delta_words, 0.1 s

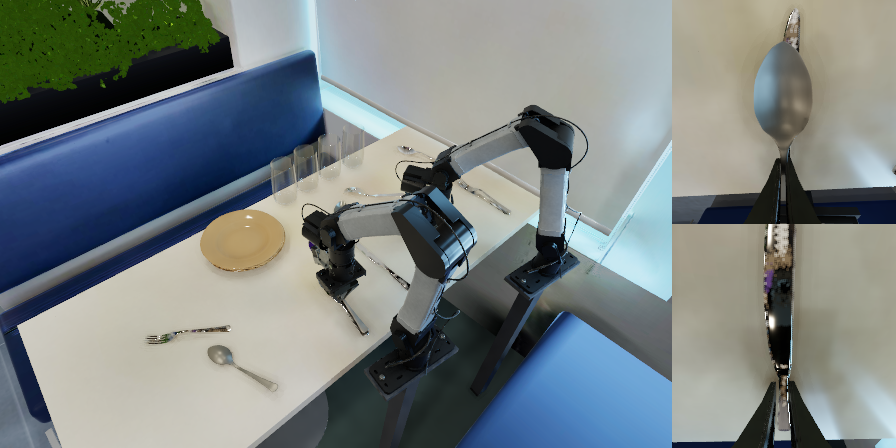R 275 888 844, 1 100 -1, 76 -1 65, 15. L 15 858 612, 0 100 -2, 83 1 56, 6. Camera 901, 0 71 71, 100 0 0

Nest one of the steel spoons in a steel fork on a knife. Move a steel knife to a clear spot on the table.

R right 0 tipaway 0 close 15 L right 1 down 5 near 1 cw 1 close 6
